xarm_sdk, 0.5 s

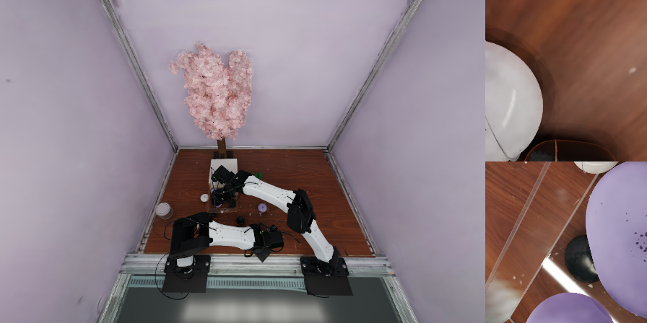R 246 186 133, -3 51 -86, 53 -72 -44, 41. L 67 -20 19, 12 -12 -99, -73 -69 -1, 60. Camera -116 50 876, 64 2 -77, 1 -100 -1
right.set_servo_cartesian([245.7, 185.6, 132.7, -152.8, -14.6, 29.0])
right.set_gripper_position(402)
left.set_servo_cartesian([67.2, -19.6, 19.0, -179.7, -9.6, -46.7])
left.set_gripper_position(587)

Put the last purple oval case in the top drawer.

right.set_servo_cartesian([245.3, 190.6, 131.6, -152.4, -15.2, 29.0])
right.set_gripper_position(298)
left.set_servo_cartesian([67.3, -19.6, 19.1, -179.7, -9.7, -46.8])
left.set_gripper_position(597)
